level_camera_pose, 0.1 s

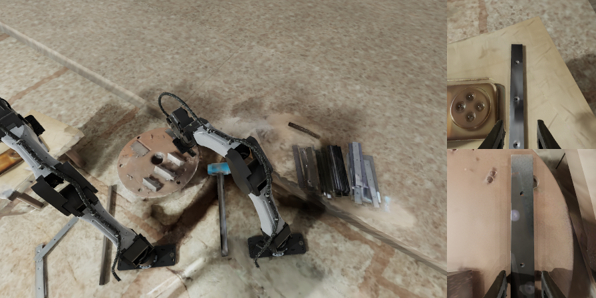R -182 845 580, -33 87 37, 73 -1 69, 34. L -695 678 524, -48 72 50, 72 0 69, 32. Camera 940, -2 84 55, 100 2 0
R455711395467587537573499569034 L326669381452572550572500569032

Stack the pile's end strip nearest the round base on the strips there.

R472699389471586543582499557034 L326670381452572550572500569032
